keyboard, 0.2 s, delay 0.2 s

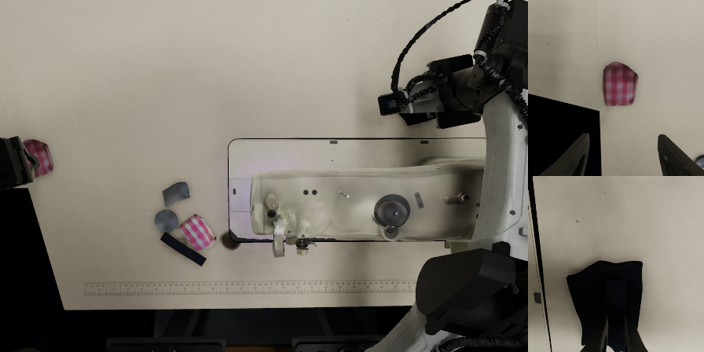R 297 714 94, -3 100 4, -20 -5 98, 16. L -377 656 -25, 1 100 0, 96 -1 28, 62. Camera 741, 2 100 -6, 100 -2 0

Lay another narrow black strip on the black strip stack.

R> a1 f1 x4
